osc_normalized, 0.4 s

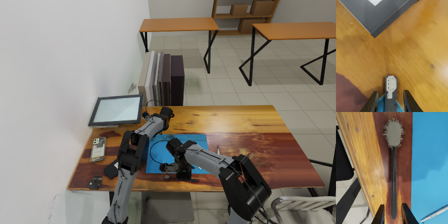R 238 -45 44, -1 0 -100, 100 -9 -1, 24. L 526 145 45, 43 49 -76, 76 -65 0, 35. Camera -67 5 823, 69 3 -72, 2 -100 -3

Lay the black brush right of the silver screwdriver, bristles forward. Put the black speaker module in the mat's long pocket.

[0.018, 0.031, -0.061, 0.000, 0.001, -0.011, 0.55, 0.002, -0.004, -0.090, 0.003, -0.001, -0.014, 0.24]
